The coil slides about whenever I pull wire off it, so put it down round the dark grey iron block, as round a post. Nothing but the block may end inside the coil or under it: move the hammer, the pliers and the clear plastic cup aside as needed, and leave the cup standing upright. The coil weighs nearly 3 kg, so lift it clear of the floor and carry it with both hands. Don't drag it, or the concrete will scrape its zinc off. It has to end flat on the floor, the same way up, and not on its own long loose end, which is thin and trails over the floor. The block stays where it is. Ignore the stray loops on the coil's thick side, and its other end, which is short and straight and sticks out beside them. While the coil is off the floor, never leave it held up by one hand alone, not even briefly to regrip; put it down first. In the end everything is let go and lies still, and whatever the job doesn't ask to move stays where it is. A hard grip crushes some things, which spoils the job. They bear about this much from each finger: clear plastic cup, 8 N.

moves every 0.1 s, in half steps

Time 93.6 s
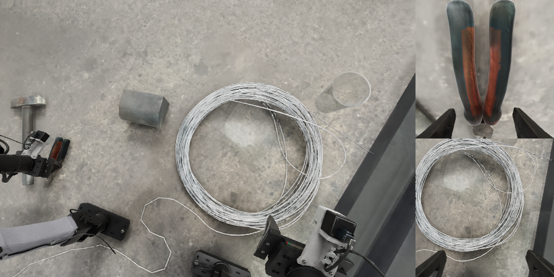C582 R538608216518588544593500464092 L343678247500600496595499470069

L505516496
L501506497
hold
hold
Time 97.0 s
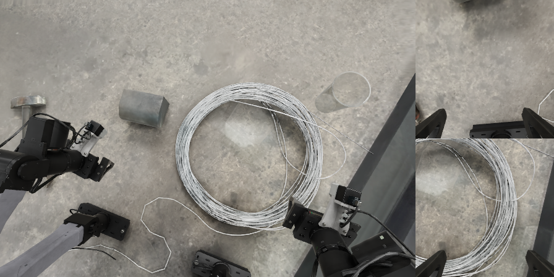C582 R559632222516588544595499468092 L407649251506600504588497453091

R521530516504494503500 L573460522514498488500
R525536519504492503500 L593460526516504488500
R519532515502494504500 L572466525513502491500
R516532514503492501500 L571472532513500491500
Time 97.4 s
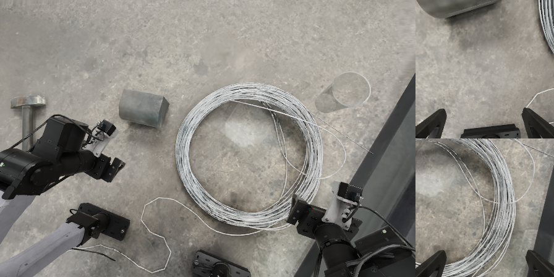C582 R562635223515588544595500468092 L417647251508600505587496450091

R519530515503492501500 L578472540517502489500
R523536515503494501500 L594472547519506489500
R518532514502494504500 L574472542519504489500
R518534514504494503500 L570474548519502489500
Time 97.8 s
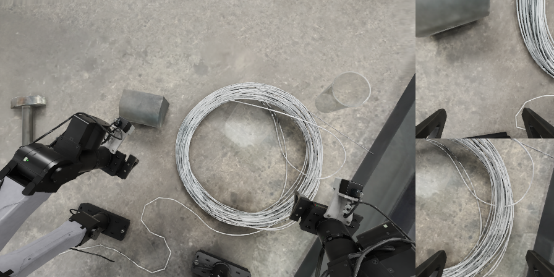C582 R565639224515588544595499470092 L428647254510599507585495448091

R519534515504494503500 L575476552522504489500
R523540515504494503500 L593476559523508489500
R516534514502494504500 L576476550522506489500
R517534512504494503500 L574478555522506487500
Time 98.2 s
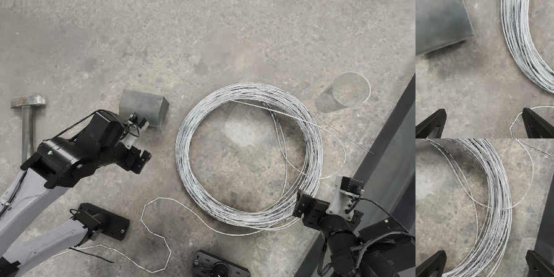C582 R568643225515588545595499470092 L438649258512599510583495445091

R518532514504492503500 L576480561522506487500
R522538514504492503500 L594482570524510486500
R515534513502494504500 L577480558522508487500
R516534514502494504500 L575480561522508487500
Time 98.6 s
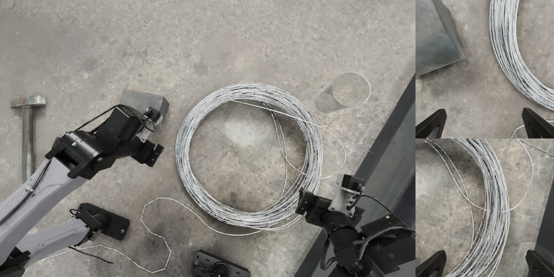C582 R572646226514588545596499471092 L447651264515598513581495441091

R516534514504494503500 L576482565524510486500
R522540514504492503500 L591488576526512485500
R517532512504494503500 L576486561522510487500
R515532513504494503500 L576486563524512486500
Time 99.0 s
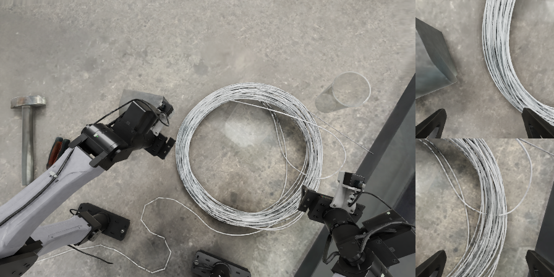C582 R575650227514588545596499472092 L455655269517597516579496439091

R513532514504494503500 L577486571526514485500
R518536514502492504500 L589492581528516484500
R513532509502494504500 L575488566524516486500
R512526510502494504500 L572488565524516486500
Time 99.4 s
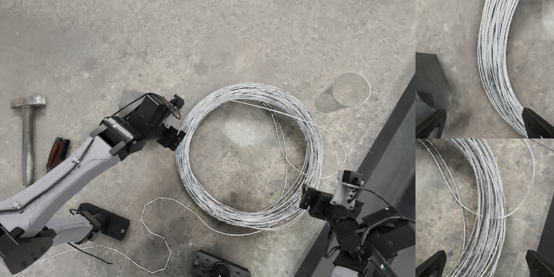C582 R577654228513589545596500473092 L462659277521596519577496437091

R512518512504494500500 L569484564524518486500
R512518512505494502500 L574484569524518486500
R512518512504496503500 L568486562522518487500
R510518511504496503500 L560482551520516486500
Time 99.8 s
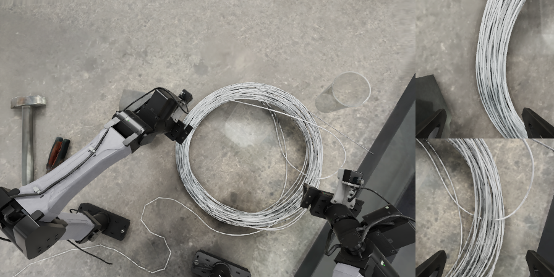C582 R578655229513588545596500474092 L468663283523595523575498433091

R508514512504496503500 L555478544520514486500
R508510512504494500500 L552474543520514486500
R508510512504494500500 L550474542518512487500
R507510510505496502500 L548474539516512488500
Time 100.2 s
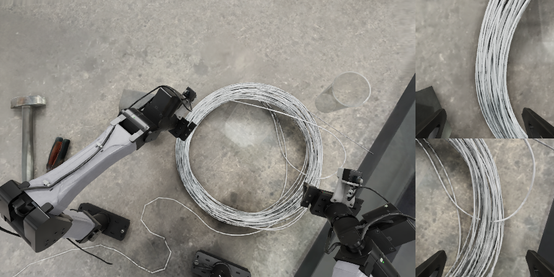C582 R579657229512588545597499474092 L471665287525594525573499431091

R507510510504496503500 L547474537516512488500
R507512510504496503500 L546474535516512488500
R507512510504496503500 L546474535516512488500
R507508510505496502500 L543472533514512488500
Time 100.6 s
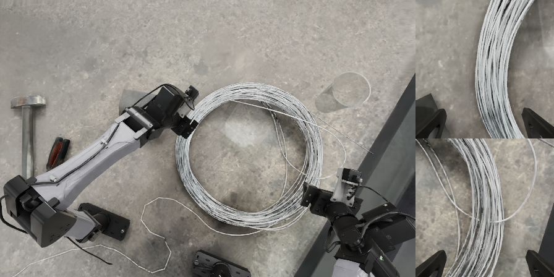C582 R579658229512589545597500474092 L473666289526593526572499430091

R506504508505496502500 L538470528514510488500
R504504509505496502500 L536468524514510488500
R504504509 L536466523513510489500
R503504510 L533468522513510489500
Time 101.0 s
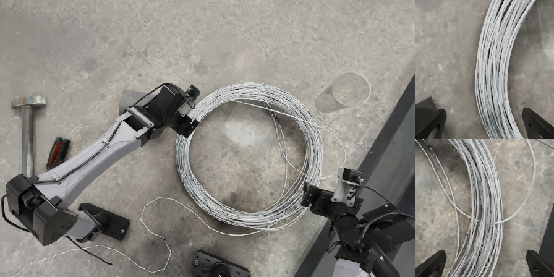C582 R580658229511588546597500475092 L474666290527593527571500430091

R504504507 L532468520513510489500
R503498505 L528474515511508490500
R504496505 L522482509505506493500
R504494503 L515488504502504495500
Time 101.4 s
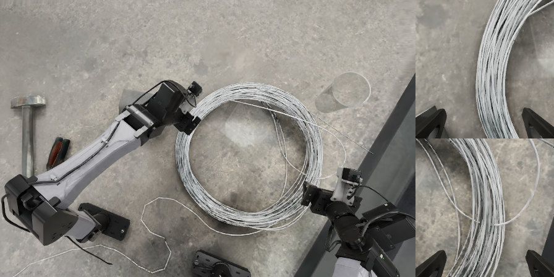C582 R580659230510588547597502476092 L476663292531590530569501428091

R504496503 L511494499
L505502496
L500506496
L498506496
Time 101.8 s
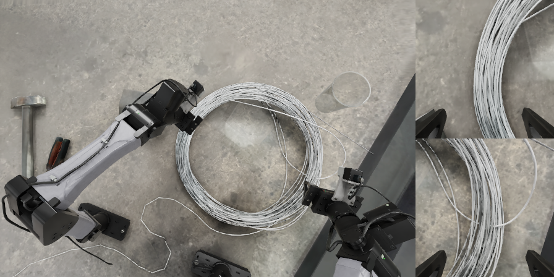C582 R580658230510588547597501476092 L478662292532590530568500427091

L497506499
L496504497
L497504499
L497502499
L497502499
L497502499
L497502499
L497502499
L497502499
hold
L497502499
L497502499
R505518506 L505516502
R512534514 L513530505
R515554526 L522546514
R516564532 L528550522
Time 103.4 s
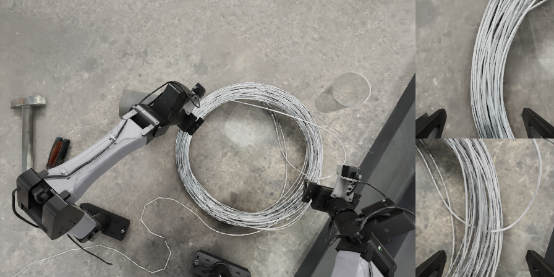C582 R582664232510588547597502476092 L478669292530591527568499427091

R512568539 L535546530505500497500
R507568541 L536536536508498494500
R505566538 L536526538510498493500
R506562530 L533518535510498493500
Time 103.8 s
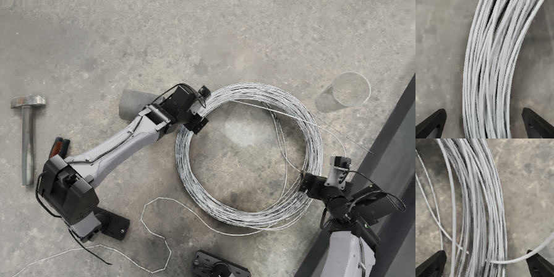C582 R584674239509587548598502478092 L482679295529592526568499426091

R504554522497506499500 L531512532510498493500
R502538513497506499500 L524500526508498494500
R499530512497506499500 L520498523508498494500
R498526510 L520496522508498494500
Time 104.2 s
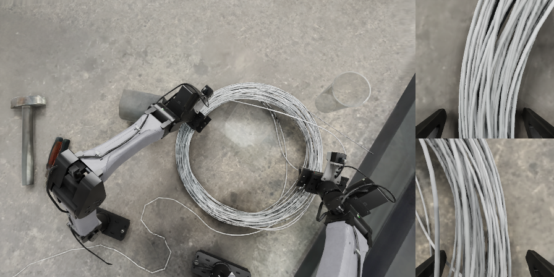C582 R585678241510587548597501478092 L483682297530592527567499426091

R497532508 L519498520506498495500
R497532508 L516500519507498496500
R497524504 L514496515507496496500
R497522504 L513502514505496497500
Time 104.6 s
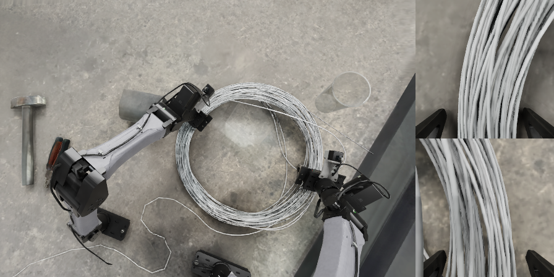C582 R586682243510587548597501477092 L485683298531591528567500426091

R498520505 L513506514
R497524508 L512510516
R496522506 L509512513
R495516504 L504512509
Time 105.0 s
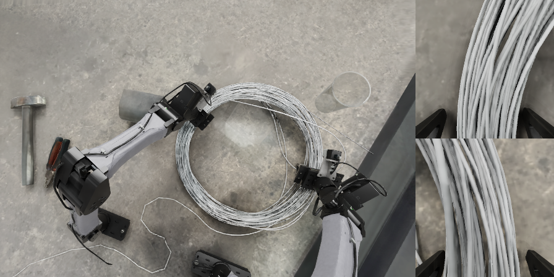C582 R586684244510587548597501477092 L486683300532590529567500426091

R497510504 L503512505
R498506501497504499460 L502512504500496500460
R498508501497504499460 L500512504500496500460
R496508502498504501460 L501512502500498500460
